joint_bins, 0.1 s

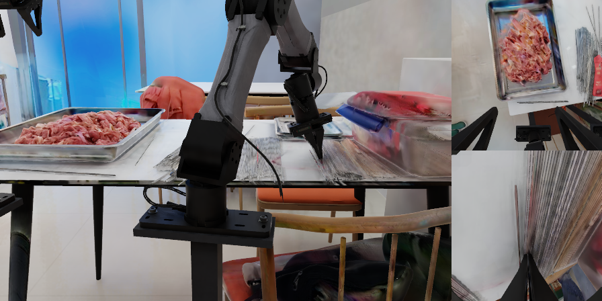R joints -19 124 93 -53 20 -27, 387 -422 17, -4 -34 -94, 13 -94 33, 2. L joints 12 77 100 -85 7 11, 278 268 305, 47 -2 -88, -2 -100 1, 92. Camera -524 -353 262, 95 17 -26, 18 -98 0

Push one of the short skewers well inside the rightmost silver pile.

128 128 127 129 128 128 3 128 128 128 128 128 128 255
